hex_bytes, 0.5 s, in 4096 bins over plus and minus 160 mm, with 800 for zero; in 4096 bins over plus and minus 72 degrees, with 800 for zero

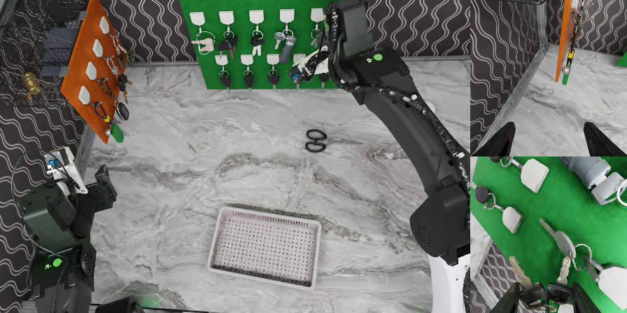R 149 603 575, 6 53 84, -48 -73 49, 49. L -380 651 308, -22 44 87, 97 0 24, 68. Camera 868, -10 89 45, 99 11 0

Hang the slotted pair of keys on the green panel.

7FC7E581080B7FC7FD7E880080080080080080040E
